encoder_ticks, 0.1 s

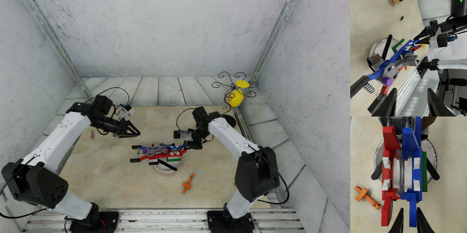R joints 19 99 82 -65 -30 -73, 298 -112 151, -5 51 -86, 100 7 -1, 18. L joints -9 95 93 -76 54 3, 300 119 269, 0 -82 -57, -31 -54 78, 38. Camera -55 -55 792, 66 -1 -75, -1 -100 0
2263,3176,2980,1309,1706,1217,18,1950,3128,3102,1187,2667,2080,38

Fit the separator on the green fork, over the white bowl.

2263,3171,2981,1316,1707,1223,18,1950,3128,3102,1187,2667,2080,39
